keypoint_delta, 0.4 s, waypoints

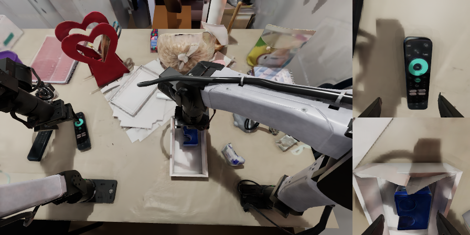R 43 481 166, 2 100 -1, 100 -2 -2, 61. L -399 476 176, 0 100 1, 93 -1 37, 67. Camera 550, -1 92 38, 100 1 0

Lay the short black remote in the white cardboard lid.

R577434502498499503498501504 L514548491505501498498500491
